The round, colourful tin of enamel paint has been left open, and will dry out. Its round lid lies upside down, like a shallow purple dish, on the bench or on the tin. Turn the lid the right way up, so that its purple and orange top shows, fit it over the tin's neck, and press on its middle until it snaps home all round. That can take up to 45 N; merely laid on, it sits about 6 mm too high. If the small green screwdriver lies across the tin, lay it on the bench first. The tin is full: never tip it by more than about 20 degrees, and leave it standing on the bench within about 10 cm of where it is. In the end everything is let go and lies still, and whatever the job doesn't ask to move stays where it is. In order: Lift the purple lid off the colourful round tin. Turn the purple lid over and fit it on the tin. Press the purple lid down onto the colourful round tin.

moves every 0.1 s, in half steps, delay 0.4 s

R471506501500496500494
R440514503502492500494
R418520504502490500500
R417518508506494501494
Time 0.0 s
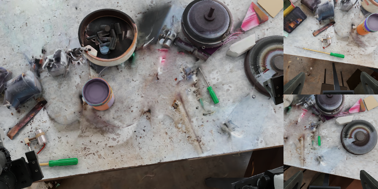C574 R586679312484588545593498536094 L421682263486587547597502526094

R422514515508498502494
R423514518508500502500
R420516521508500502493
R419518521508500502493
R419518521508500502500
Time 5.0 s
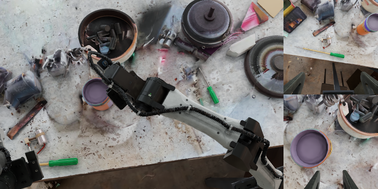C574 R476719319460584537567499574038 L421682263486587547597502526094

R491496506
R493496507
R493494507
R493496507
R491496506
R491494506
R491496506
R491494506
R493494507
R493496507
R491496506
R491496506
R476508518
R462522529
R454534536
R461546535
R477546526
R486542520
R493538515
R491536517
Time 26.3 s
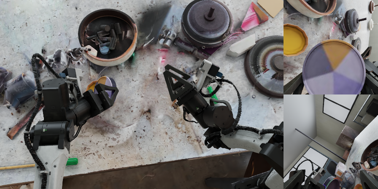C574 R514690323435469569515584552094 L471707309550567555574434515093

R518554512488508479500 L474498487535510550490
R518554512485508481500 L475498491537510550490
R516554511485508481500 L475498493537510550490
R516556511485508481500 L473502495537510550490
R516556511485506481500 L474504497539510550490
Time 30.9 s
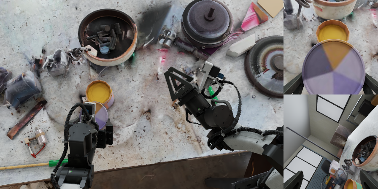C574 R516696324435478573523585547094 L459732298505566575600503491092

R500504502
R500504502 L504504523
L505508546
L505510568
L506496585
L506478583509500498490
L505478570504500499490
L502482551498500498490
L503486537494500499490
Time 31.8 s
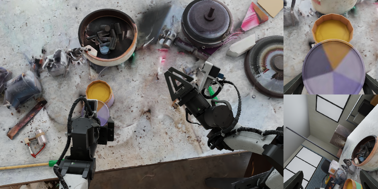C574 R516696324435478573524585547094 L460737302505570572600502491092

L502494523488500500490
L499502514484500501490
L500508510480500500490
L498512508478500500490
L499516506473500501490
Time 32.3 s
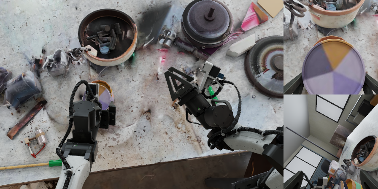C574 R516696324435478573524585547094 L461735314506567574600502491092

L499518504471500501490
L498520500469500502490
L497524493467500502490
L498526491465500501490
L498528489465500501490
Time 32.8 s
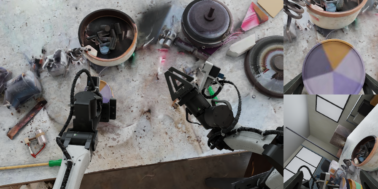C574 R516696324435478573524585547094 L461735317505572569600502490092

L498528489465500501490
L498524489465500501490
L496526489465500501490
L496530487463500501490
L496528481469500502490
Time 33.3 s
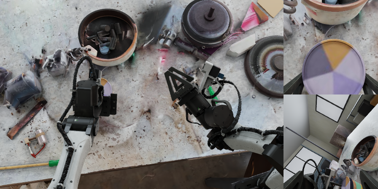C574 R516696324435478573524585547094 L462737320504582557599502490092

L496526477475500501490
L496526471478500500490
L496526471478500500490
L496526471478500500490
L496526471480500500490
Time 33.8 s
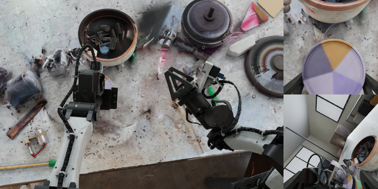C574 R516696324435478573524585547094 L462738322504587550599501490092

L496526471480500500490
L496526471480500500490
L496526471480500500490
L496526471480500500490
L496526471480500500490
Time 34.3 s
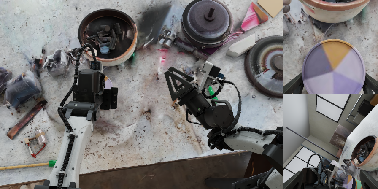C574 R516697324435478573524585547094 L462738322504587550599501490092

L495524473480500500490
L497524473482500500490
L499524473484500501490
L499524473485500501490
L499524473485500501490
L497524473485500501490
L497524473485500501490
L495524473485500501490
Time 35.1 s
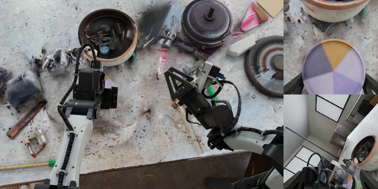C574 R516697324435478573524585547094 L462738322504588548599501490092

L497524473485500501490
L497524473484500501490
L497524473485500501490
L497524473485500501490
L497524473485500501490
L495524473485500501490
L495524473485500501514
L497524473485500501500
L497524473485500501500
L497522475486500499500
L497510485492500500500
L498502489
L501488506504500501500
L502476521512500500500
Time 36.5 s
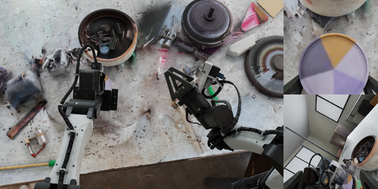C574 R516697324435478573524585547094 L462740320504590544599501490093

L500458508512500500500
L497442495512500500500
L498406500512500500500
L498370502512500500500
L500366512504500501500
L499382514496500501500
L499432504483500503500
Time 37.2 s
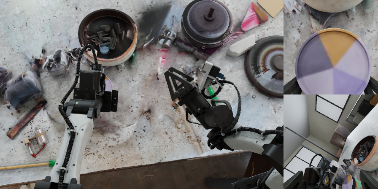C574 R516697324435478573524585547094 L462741319504591542599500490093

L498498489469500504500
L497540475460498504500
L498540471463498503460
L498516479471500502460
L498502487475500503460
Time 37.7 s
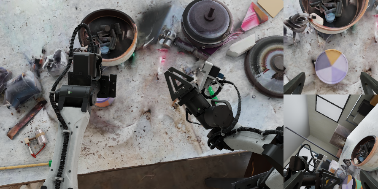C574 R516697324435478573524585547094 L462720327504589545599501490093

L498498487481500502460
L498502477484500501460
L498502469485500501474
L498496479492500500491
L498494487
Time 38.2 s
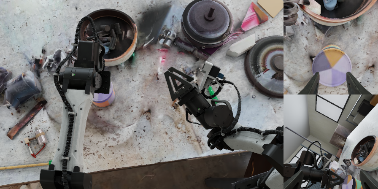C574 R516697324435478573524585547094 L463726328503595531599500489026

L498492491
L498492491
L498492491
L498492491
L498492491
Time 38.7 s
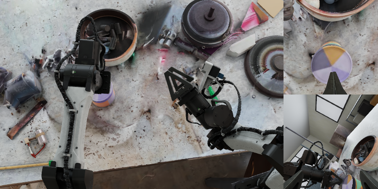C574 R516697324435478573524585547094 L462727326503597526599500489000

L498492491
L497492493
L499492496
L498492498
L500492500
L498492500
L498492500
L498492500
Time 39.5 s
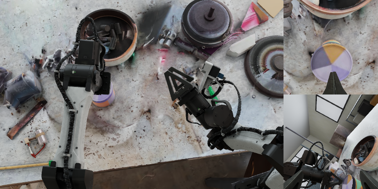C574 R516697324435478573524585547094 L462727325503597524599500489000

L500492500
L500492500
L498492500
L498492500
L498492500
L500492500
L500492500
L500492500
L497506506500498502500
L496520511498498502500
L496536511494498501500
L497554506489498502500
L497560495485498503500
L498554489485500503500
L495550485485500503500
L495552483483498503500
L494558476481498502500
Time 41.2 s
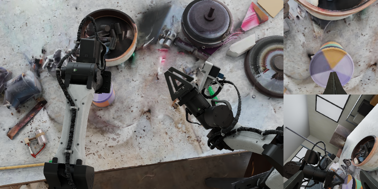C574 R516697324435478573524585547094 L462730326503597522599500489000

L495568473477498504500
L494598460467500504500
L492626446456500506500
L491664423442500507500
L489702398427500508500
L482786321388500511500
L474866246350500516500
L475852251355500514500
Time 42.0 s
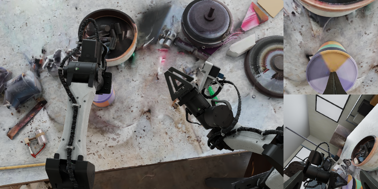C574 R516697324435478573524585547094 L462734326503598520599499489000

L500500500500500500500
L500500500500500500500
L501504496
L501510494
L499512496
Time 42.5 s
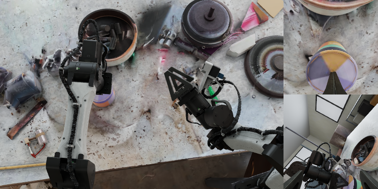C574 R516697324435478573524585547094 L462735326503598519599499489000

L498512498
L498512498
L500514498
L500514498
L500470482496500499514
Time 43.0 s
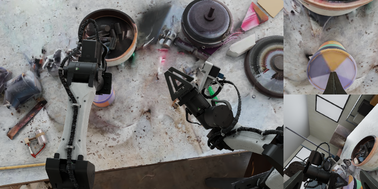C574 R516697324435478573524585547094 L462734326503598519599499489000

L497426465498500500506
L496404448506500499521
L495396434515500499516
L496398428523500498536
L496400446535500499524
L498416467543500498536
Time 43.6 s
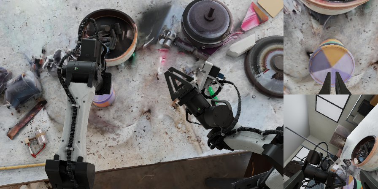C574 R516697324435478573524585547094 L462730324503598518599499489012

L496434477543500498524
L496440479543498498536
L498434481545498499524
L499444496539498499513
L500454512531498500500
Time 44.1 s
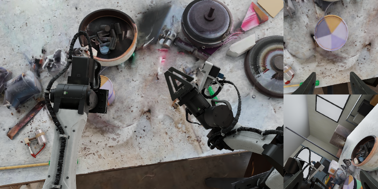C574 R516697324435478573524585547094 L461716308503597525599499489063

L500470522522498500500
L500484520516498501500
L499486516514498501500
L499486514514498501500
L499488514514498501500
